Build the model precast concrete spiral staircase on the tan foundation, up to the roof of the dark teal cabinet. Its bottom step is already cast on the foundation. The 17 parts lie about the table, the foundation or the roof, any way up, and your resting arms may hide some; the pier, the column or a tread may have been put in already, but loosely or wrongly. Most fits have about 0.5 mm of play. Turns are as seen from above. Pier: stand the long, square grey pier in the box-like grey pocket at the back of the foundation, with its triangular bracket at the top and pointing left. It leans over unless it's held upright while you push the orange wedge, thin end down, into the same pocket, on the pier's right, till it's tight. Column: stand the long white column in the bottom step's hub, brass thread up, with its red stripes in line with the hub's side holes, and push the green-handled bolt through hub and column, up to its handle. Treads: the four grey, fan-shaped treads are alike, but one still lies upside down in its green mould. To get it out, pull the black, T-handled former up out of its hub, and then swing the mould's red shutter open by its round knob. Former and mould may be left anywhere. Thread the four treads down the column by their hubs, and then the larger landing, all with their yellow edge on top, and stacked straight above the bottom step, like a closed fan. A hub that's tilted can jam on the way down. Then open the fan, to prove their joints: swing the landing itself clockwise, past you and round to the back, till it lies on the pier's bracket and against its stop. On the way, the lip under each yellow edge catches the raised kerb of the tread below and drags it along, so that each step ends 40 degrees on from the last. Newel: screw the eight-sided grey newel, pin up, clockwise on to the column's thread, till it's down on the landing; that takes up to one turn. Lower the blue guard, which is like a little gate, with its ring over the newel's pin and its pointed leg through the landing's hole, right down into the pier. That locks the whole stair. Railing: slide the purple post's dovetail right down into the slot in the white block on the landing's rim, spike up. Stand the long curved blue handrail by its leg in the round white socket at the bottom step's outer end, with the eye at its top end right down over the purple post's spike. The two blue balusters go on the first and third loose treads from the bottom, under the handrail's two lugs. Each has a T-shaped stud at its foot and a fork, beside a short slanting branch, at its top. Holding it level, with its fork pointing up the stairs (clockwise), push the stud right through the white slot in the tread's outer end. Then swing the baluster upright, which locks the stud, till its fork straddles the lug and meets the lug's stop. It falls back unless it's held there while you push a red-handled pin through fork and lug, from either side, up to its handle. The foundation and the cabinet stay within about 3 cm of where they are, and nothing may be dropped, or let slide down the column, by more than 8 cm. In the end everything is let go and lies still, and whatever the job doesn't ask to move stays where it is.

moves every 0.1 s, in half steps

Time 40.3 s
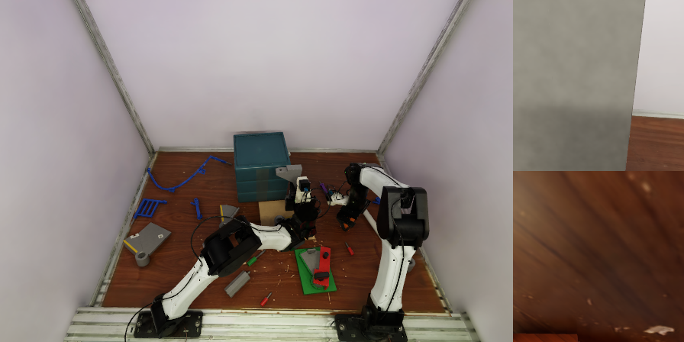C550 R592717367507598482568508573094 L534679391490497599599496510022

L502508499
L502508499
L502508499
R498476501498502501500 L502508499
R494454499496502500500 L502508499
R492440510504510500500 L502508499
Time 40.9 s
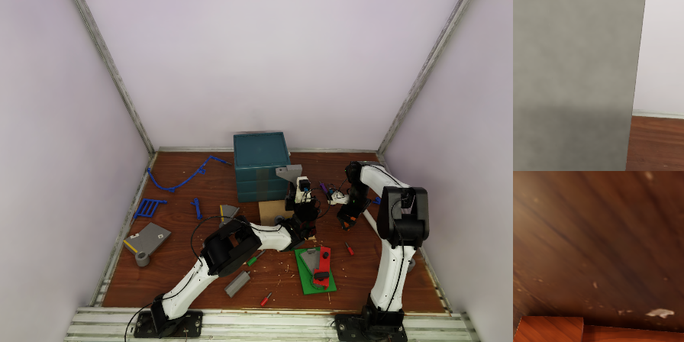C550 R592714367506598481569509572094 L534679391490497599599496510022

R490440518513518499500 L502508499
R490456511522532498500 L502508499
R491464512529540498500 L502508499
R490474506532546499500 L502508499
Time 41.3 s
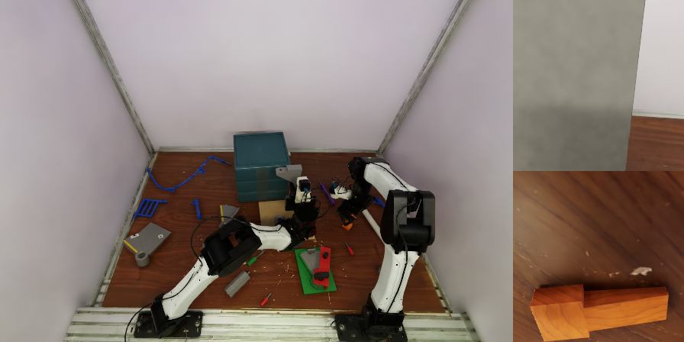C550 R592707367505599488578503562094 L534679391490497599599496510022

R489484509535550500500 L502508499
R488488512537552499500 L502508499
R488488515539552499500 L502508499
R488486519539552499463 L502508499
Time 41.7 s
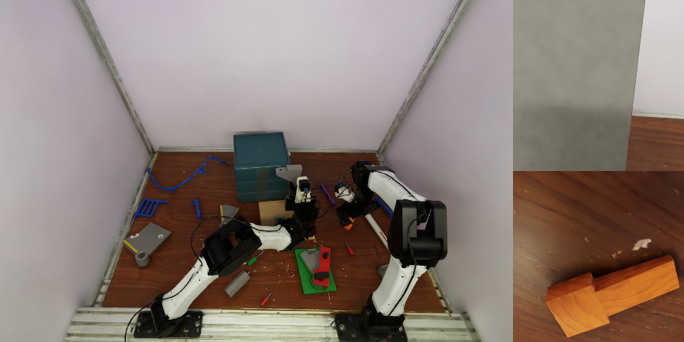C550 R590706363505600499591496542085 L534679391490497599599496510022

R489484521539552499463 L502508499
R490484522541552498481 L502508499
R491484520540552497500 L502508499
R495484519540552497500 L502508499
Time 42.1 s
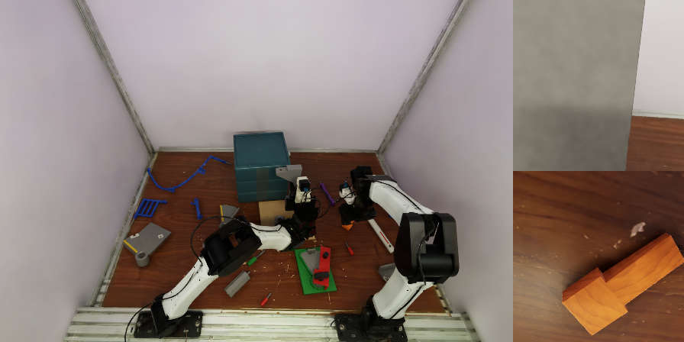C550 R588705361506599511598492519057 L534679391490497599599496510022

R498482520540554497500 L502508499
R501482521541554494500 L502508499
R503480520541554494500 L502508499
R503478520541554494500 L502508499
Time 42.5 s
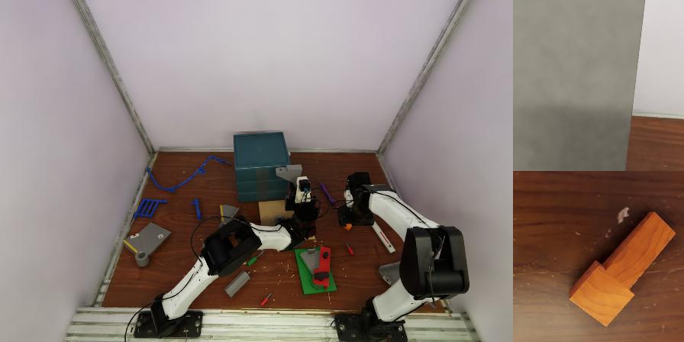C550 R586704359511597521599490494057 L534679391490497599599496510022

R505478520541556494500 L502508499
R505478520542558493500 L502508499
R506478517542558493500 L502508499
R507476515542558493500 L502508499
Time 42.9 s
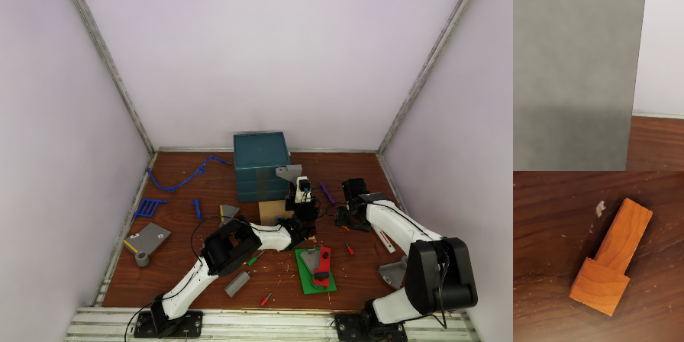C550 R584703357520593530595490469057 L534679391490497599599496510022

R508474516544558494500 L502508499
R508474516545556493500 L502508499
R508474514542556493500 L502508499
R510478517535542492500 L502508499
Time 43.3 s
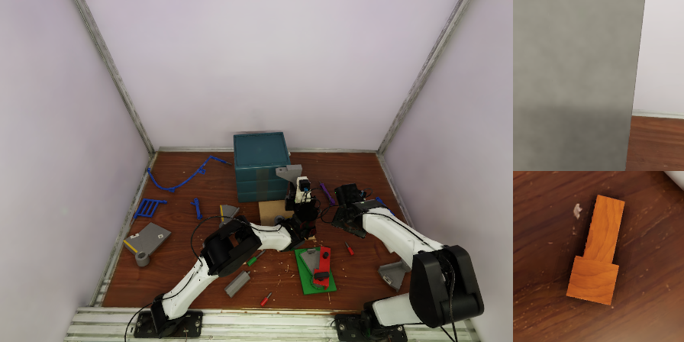C550 R583702355529589536585493448057 L534679391490497599599496510022

R510478517534538493500 L502508499
R509478515534536493500 L502508499
R506480513529530494500 L502508499
R502480515525522494500 L502508499
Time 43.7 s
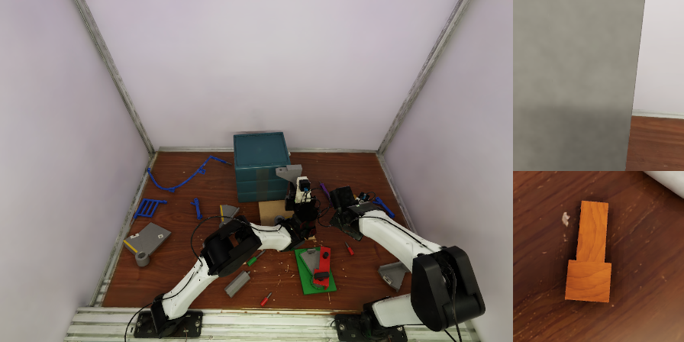C550 R582702355535586538577497437057 L534679391490497599599496510022

R506482517522516494500 L502508499
R508484516517512494500 L502508499
R510484517515508493500 L502508499
R510484517515506493500 L502508499
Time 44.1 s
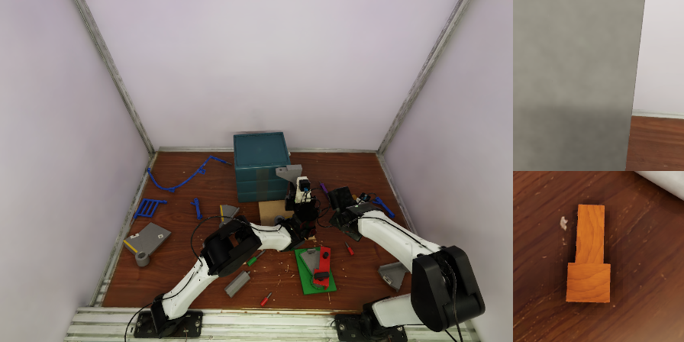C550 R582701355536585539575498434057 L534679391490497599599496510022

R509486518515506493500 L502508499
R508486516515506493500 L502508499
R507486515511504495500 L502508499
R505490511510502496500 L502508499
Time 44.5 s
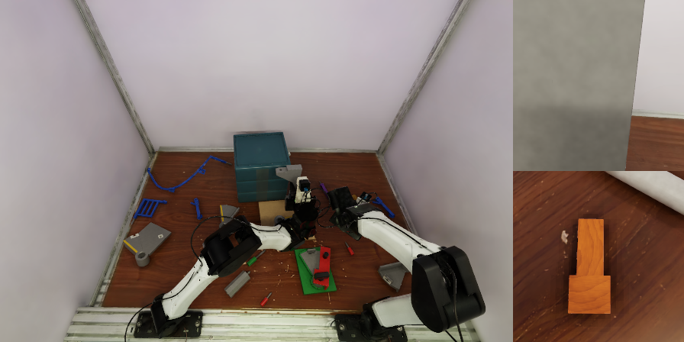C550 R583700356539582542573499432057 L534679391490497599599496510022

R502494508 L502508499
R500498504 L502508499
L502508499
L502508499
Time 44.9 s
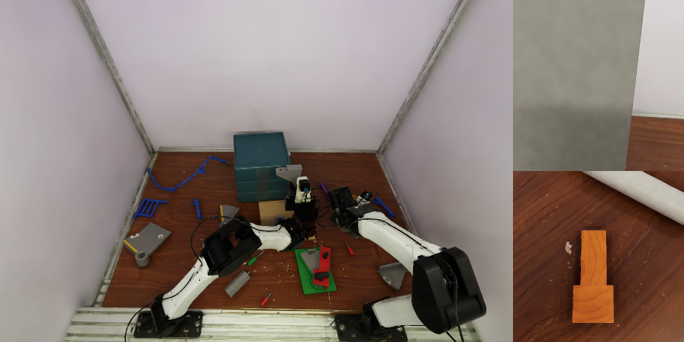C550 R584699357540581544573500432057 L534679391490497599599496510022

L502508499
L502508499
L502508499
R494524513504500502500 L502508499
R490548530509498504500 L502508499
R491546527508500502500 L502508499
R496552528 L502508499
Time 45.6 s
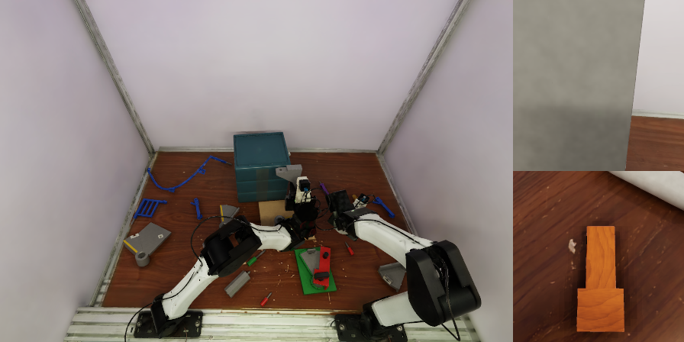C550 R583705359540580545573502432057 L534679391490497599599496510022

R503542531504498502500 L502508499
R509546530 L502508499
R508536521 L502508499
R510532517498498501500 L502508499
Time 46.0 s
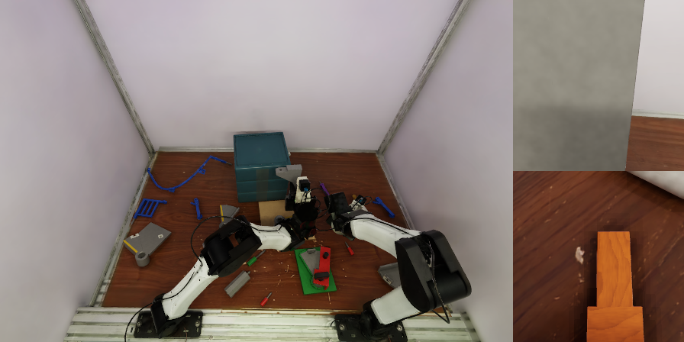C550 R584711362540579546573503432057 L534679391490497599599496510022

R509528515 L502508499
R510532513 L502508499
R510534508493496500500 L502508499
R506526506494496501500 L502508499
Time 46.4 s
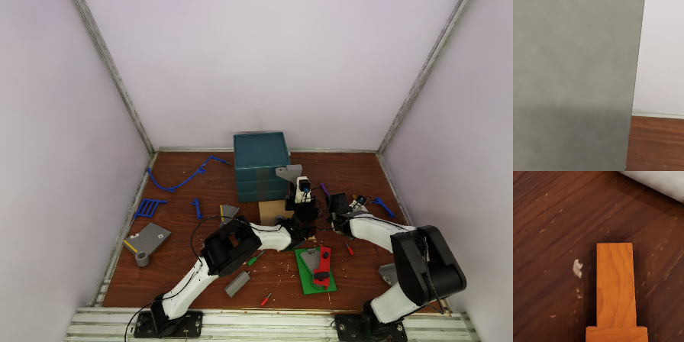C550 R585713363541579546573503431057 L534679391490497599599496510022

R505524504494496501500 L502508499
R507524503494496501500 L502508499
R509530499491498501500 L502508499
R508532498489498502500 L502508499
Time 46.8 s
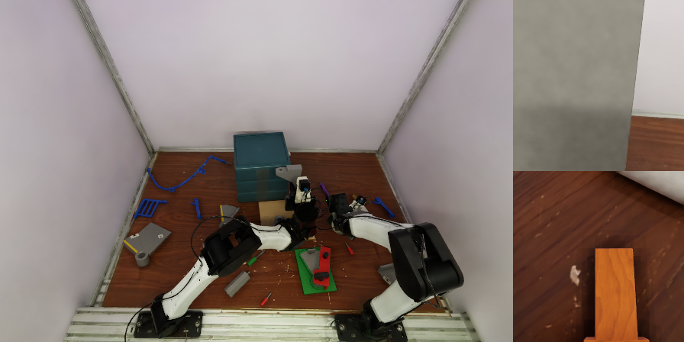C550 R586715364541579546572502431057 L534679391490497599599496510022

R506526499492498502500 L502508499
R503518498494496501500 L502508499
R502514499495496503500 L502508499
R502516499494496501500 L502508499
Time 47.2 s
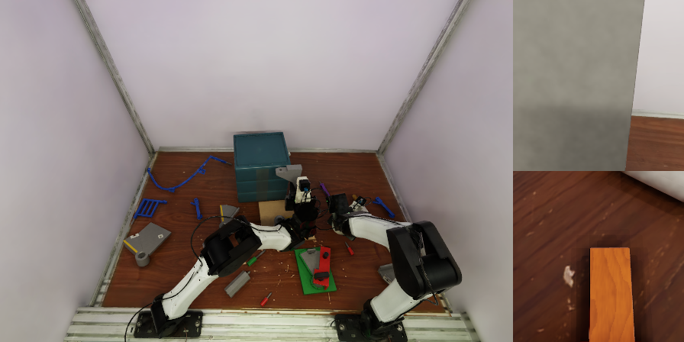C550 R587716364541579545572502431057 L534679391490497599599496510022

R502514499494496501500 L502508499
R499512498494498501500 L502508499
R499508498 L502508499
L502508499
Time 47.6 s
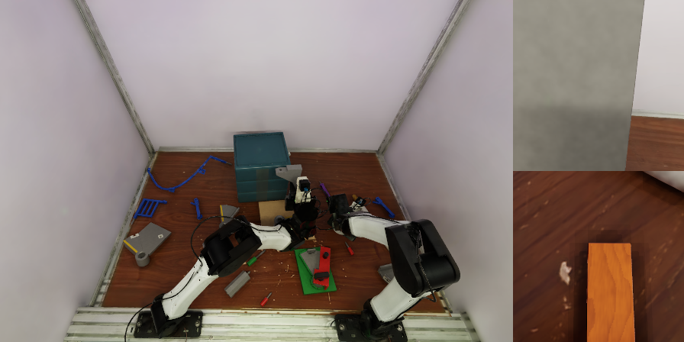C550 R587718364540580544573501432057 L534679391490497599599496510022

L502508499
L502508499
L502508499
L502508499
R501498502500500500460 L502508499
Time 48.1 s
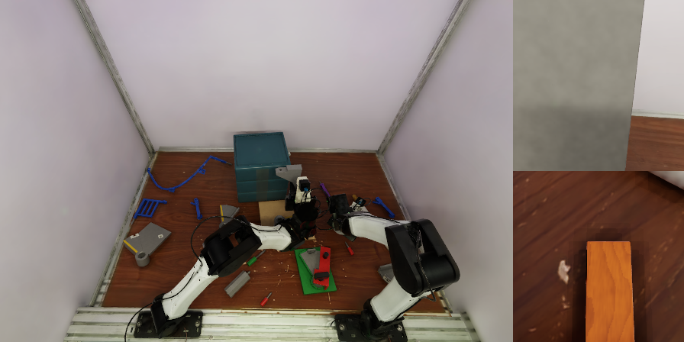C550 R587718363540581543573500432047 L534679391490497599599496510022

R499498503500500500460 L502508499
R499498503500500500463 L502508499
R499498503500500500471 L502508499
R499498503503500501471 L502508499
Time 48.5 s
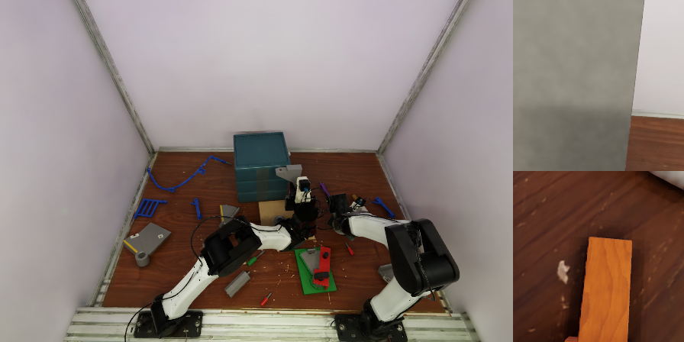C550 R587718363540581543573500432030 L534679391490497599599496510022

R499498503503500501471 L502508499
L502508499
L502508499
L502508499
L502508499
L502508499
L502508499
L502508499
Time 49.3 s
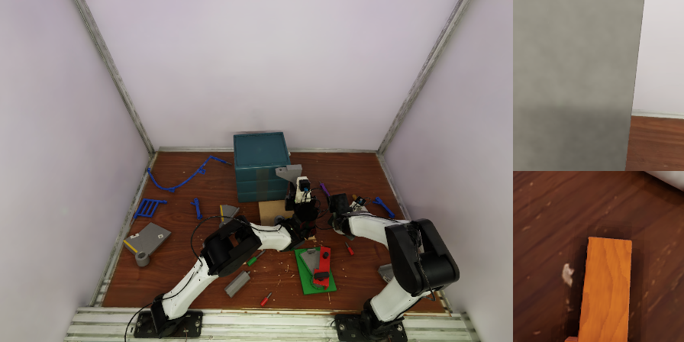C550 R587718364540581544573501432030 L534679391490497599599496510022

L502508499
L502508499
L502508499
R501500497 L502508499
R501500497 L502508499
L502508499
R502484487494500501490 L502508499
R501468478489500502490 L502508499
R492456484485504509490 L502508499
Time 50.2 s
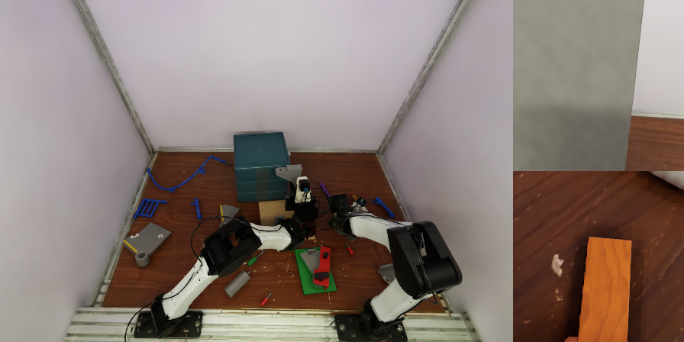C550 R587716362539582541573499432030 L534679391490497599599496510022

R483450496485506518490 L502508499
R472456508483512529490 L502508499
R465468505477516540490 L502508499
R460476503473520545490 L502508499
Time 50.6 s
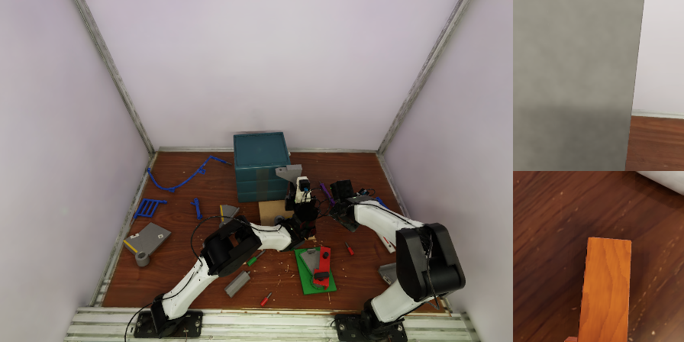C550 R583707366529588537570506429030 L534679391490497599599496510022

R457486503470520547490 L502508499
R457494498467520546490 L502508499
R456492497467518546490 L502508499
R457490498471518544490 L502508499
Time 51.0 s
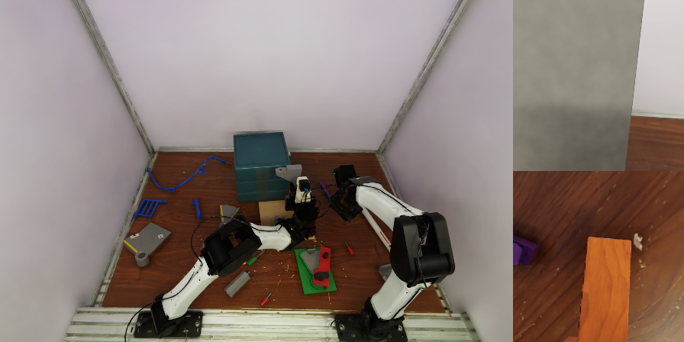C550 R578704370512596526562513422030 L534679391490497599599496510022

R460488499473516540490 L502508499
R460490496472516538490 L502508499
R463490497474516537490 L502508499
R463488497474516537490 L502508499
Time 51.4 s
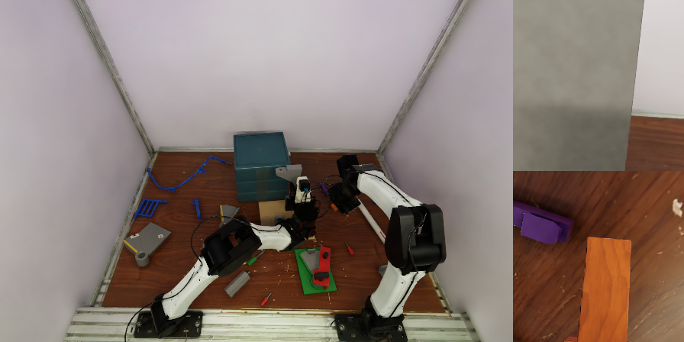C550 R573701373496598518554517417030 L534679391490497599599496510022

R463488497474516537490 L502508499
R461486498474514537490 L502508499
R461486498472514538490 L502508499
R461486498472514538490 L502508499
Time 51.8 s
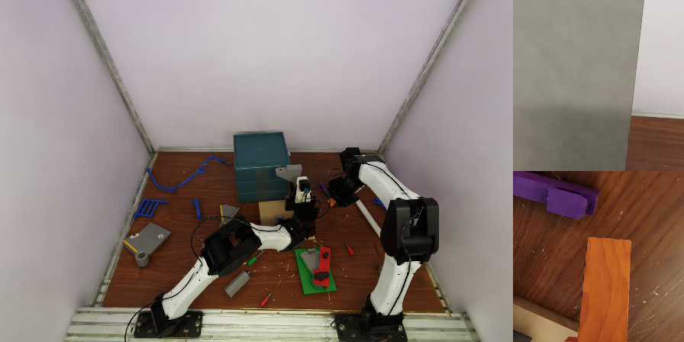C550 R569698377481598511546519413030 L534679391490497599599496510022

R460484499470516539490 L502508499
R458482497470516539490 L502508499
R457480498470516542490 L502508499
R456478497468516543490 L502508499
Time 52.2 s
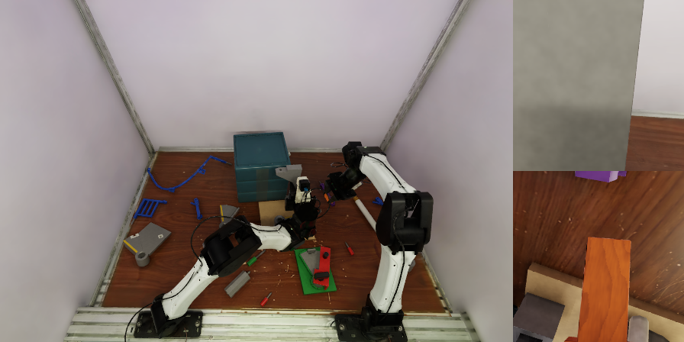C550 R564694380465594505537519409030 L534679391490497599599496510022

R454478498465518547490 L502508499
R451474500465518550490 L502508499
R449472501462520554490 L502508499
R445468503461520555490 L502508499
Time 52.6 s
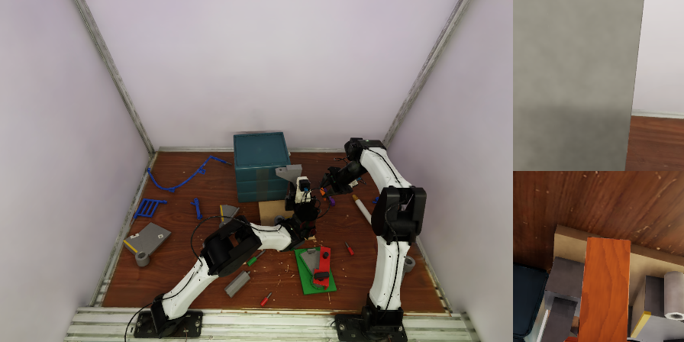C550 R559691384447585500526516405030 L534679391490497599599496510022

R447466505462520556490 L502508499
R447466505462520556490 L502508499
R449464505462520556490 L502508499
R454468505465518550490 L502508499
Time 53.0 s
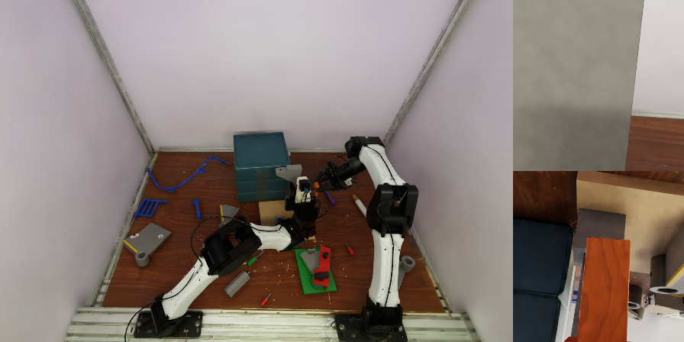C550 R553687388429570497515511402030 L534679391490497599599496510022

R458474507468516543490 L502508499
R458484500470512532490 L502508499
R457492498474510526490 L502508499
R456500494474506518490 L502508499
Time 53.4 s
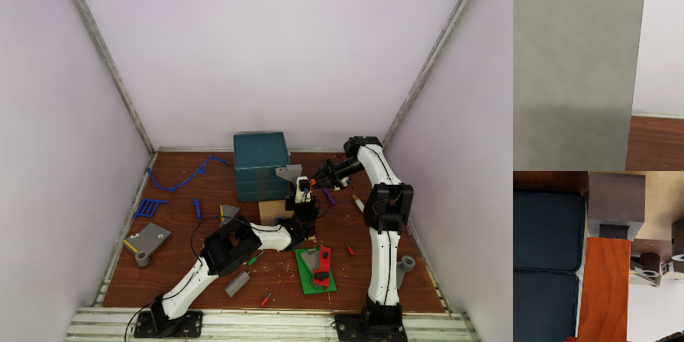C550 R550685391421561496509506401030 L534679391490497599599496510022

R458504493476504515490 L502508499
R455510492477502512490 L502508499
R454512491479502511490 L502508499
R458512493480502510490 L502508499
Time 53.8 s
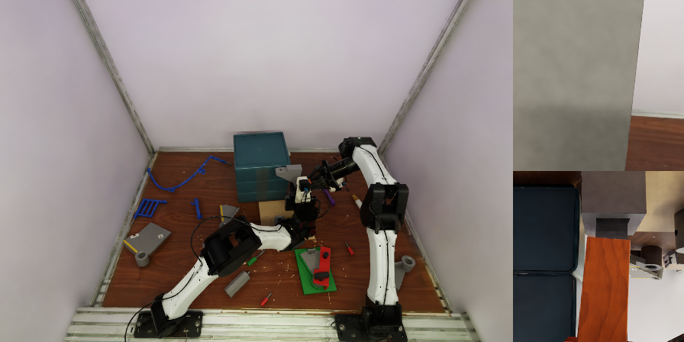C550 R545686391420559494508501400030 L534679391490497599599496510022

R459516495482502509490 L502508499
R467516492482502509490 L502508499
R469520491482502509490 L502508499
R470520490482502509490 L502508499
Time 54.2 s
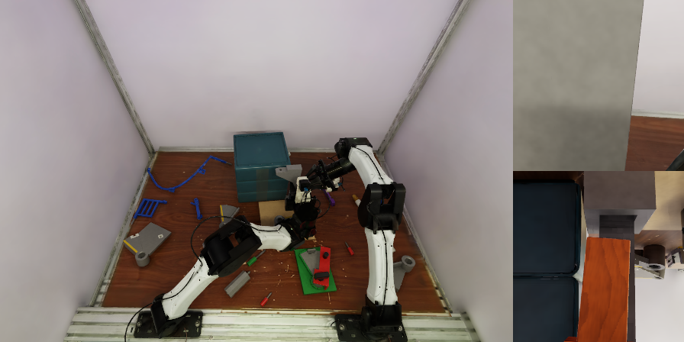C550 R543687391420559493508500400030 L534679391490497599599496510022

R470522490482502509490 L502508499
R469520488482502509490 L502508499
R470520486482502509490 L502508499
R472518485482500509490 L502508499
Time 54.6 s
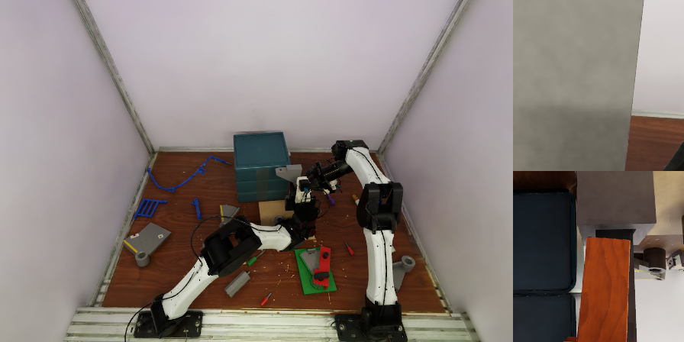C550 R541690391420559492508497400030 L534679391490497599599496510022

R476510487484500508490 L502508499
R479502489486500508490 L502508499
R480502491486502508490 L502508499
R482502490486502508490 L502508499
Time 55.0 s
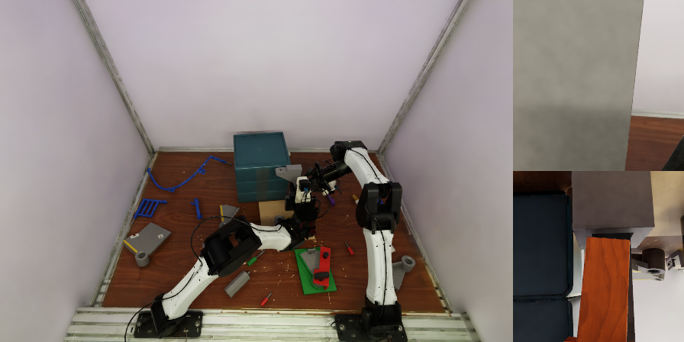C550 R540690390420559492508497400030 L534679391490497599599496510022

R482502490486502508490 L502508499
R483502487486500508490 L502508499
R485504488488500507490 L502508499
R488506488489500505490 L502508499
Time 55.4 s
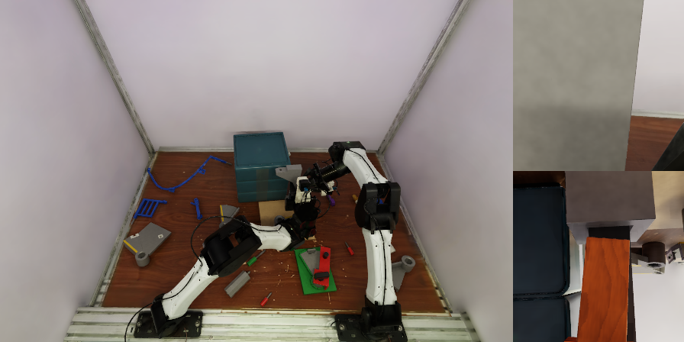C550 R538690390418556490508494400030 L534679391490497599599496510022

R495504491492500502490 L502508499
R499502494 L502508499
R502502496 L502508499
L502508499
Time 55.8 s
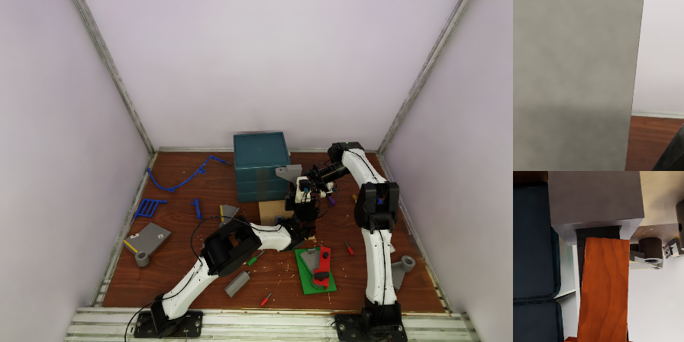C550 R537690389417555489508491401030 L534679391490497599599496510022

L502508499
L502508499
L502508499
L502508499
R495500503508498502490 L502508499
R486502504513496506490 L502508499
R487504501512496504490 L502508499
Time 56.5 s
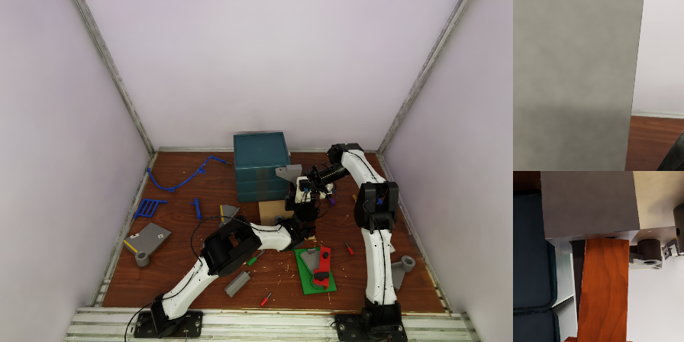C550 R537691389417554488508490401030 L534679391490497599599496510022

R488500500512496504490 L502508499
R492502502512496500490 L502508499
R492504502512496497490 L502508499
R491506505515496498490 L502508499
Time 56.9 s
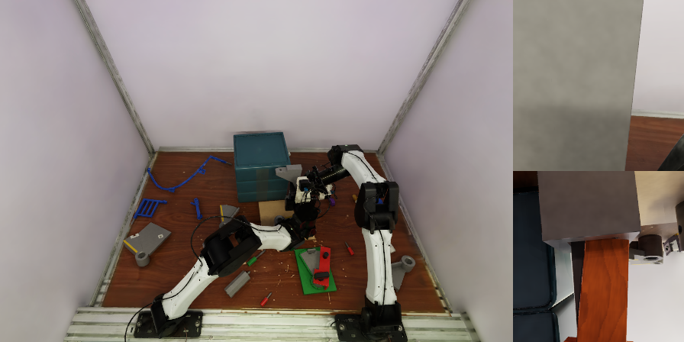C550 R537692388416552489507490401030 L534679391490497599599496510022

R493510507517496497490 L502508499
R494512509521496496490 L502508499
R492514510523496495490 L502508499
R492516510526496496490 L502508499
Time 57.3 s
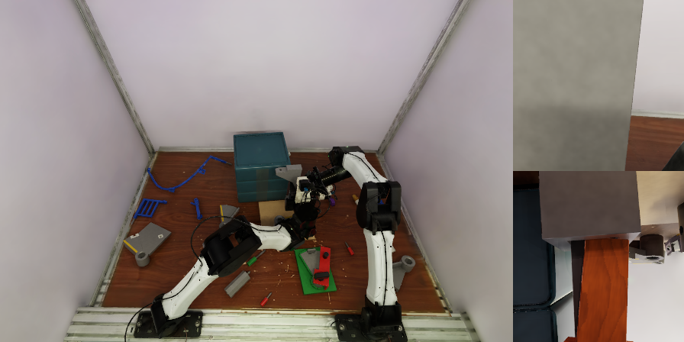C550 R537691388415552491507494400030 L534679391490497599599496510022

R492520510527496495490 L502508499
R493522507526496493490 L502508499
R491526505524494493490 L502508499
R493530507518494491490 L502508499
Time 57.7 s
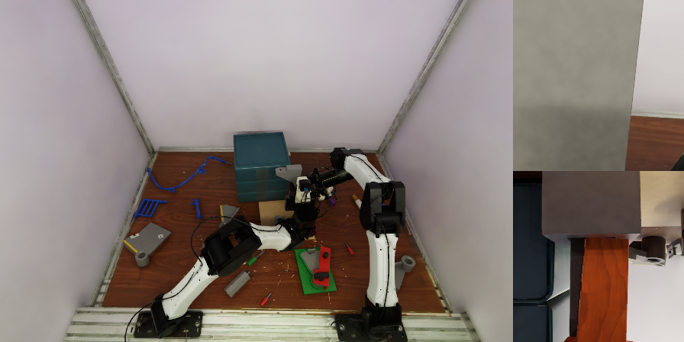C550 R537691387414551494507499400030 L534679391490497599599496510022

R491534505514494492490 L502508499
R493534504512494493490 L502508499
R493534504513494490490 L502508499
R490534504513494490490 L502508499
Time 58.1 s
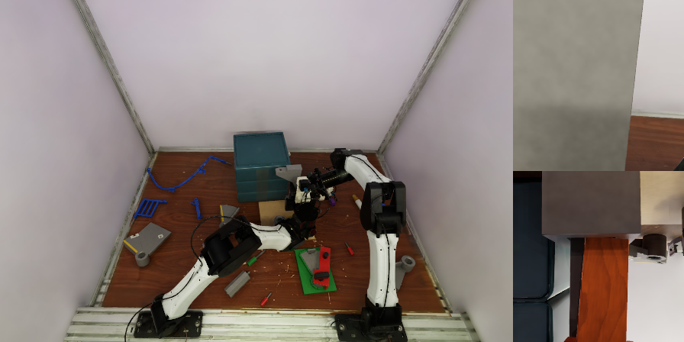C550 R537691387414550494506499400030 L534679391490497599599496510022

R490534504512494488490 L502508499
R491534505512494488490 L502508499
R491534505512494488490 L502508499
R491534505512494488490 L502508499
R491534505512494488490 L502508499
R493526500504494488490 L502508499
R497516495500494488490 L502508499
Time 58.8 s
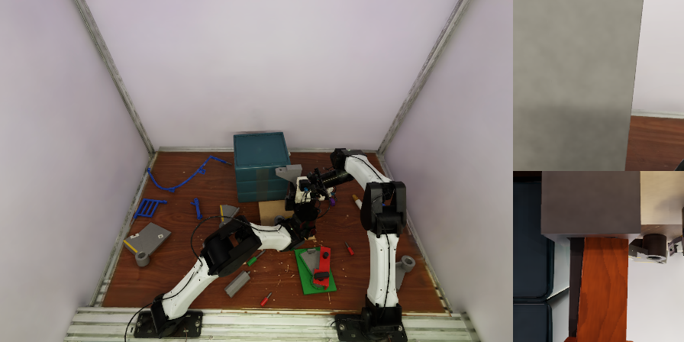C550 R537691387414550494506500400030 L534679391490497599599496510022

R498508497497494488490 L502508499
R501500497494494490490 L502508499
R504492502495494491490 L502508499
R506484506499496494490 L502508499
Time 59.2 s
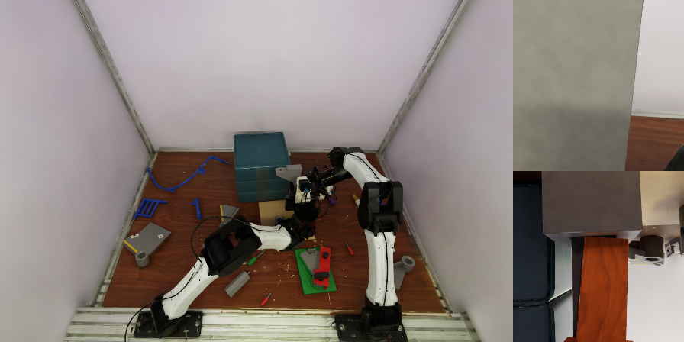C550 R537691388415552492508496400030 L534679391490497599599496510022

R506486501501496494490 L502508499
R505492497501498494490 L502508499
R505500497501498494490 L502508499
R504502500503498493490 L502508499
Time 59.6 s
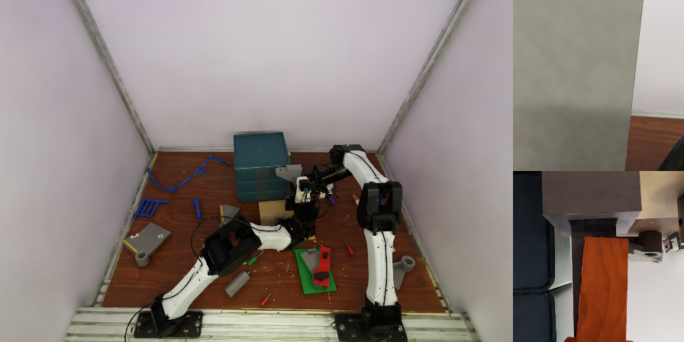C550 R537689388415552491508495400030 L534679391490497599599496510022

R506502501504498495490 L502508499
R504502502504498495490 L502508499
R504500502504498495490 L502508499
R502500503 L502508499
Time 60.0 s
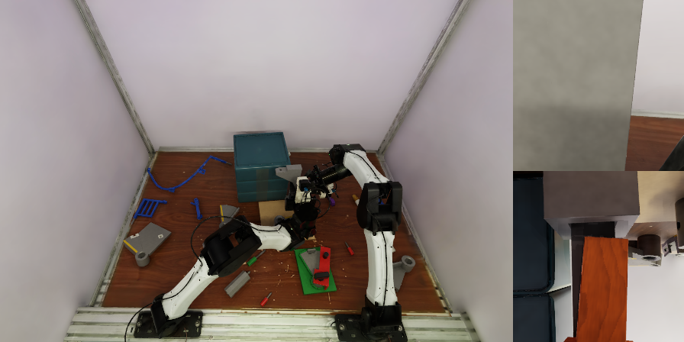C550 R537689388416554490509496400030 L534679391490497599599496510022

L502508499
L502508499
L502508499
L502508499
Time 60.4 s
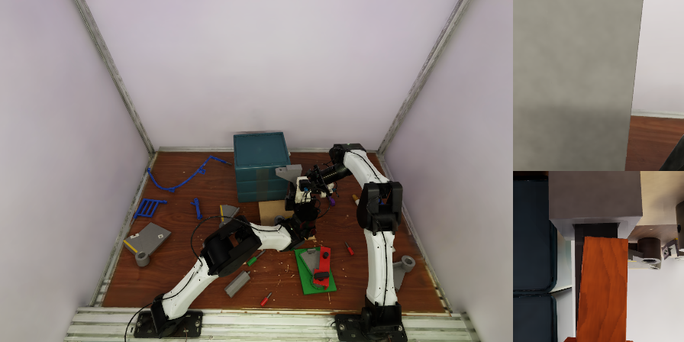C550 R538690388417554491509496400030 L534679391490497599599496510022

L502508499
R488504500 L502508499
R477506500498500501490 L502508499
R477510500 L502508499
R484514501 L502508499
R489514502 L502508499
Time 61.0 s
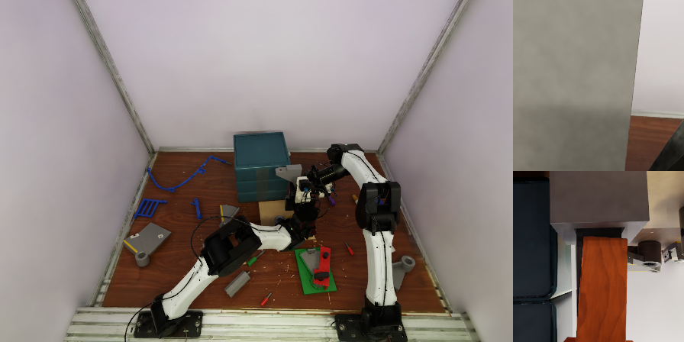C550 R536691388417555490510497401030 L534679391490497599599496510022

R491514501 L502508499
R489514502501500502490 L502508499
R490516504504500502490 L502508499
R490516504507500503490 L502508499
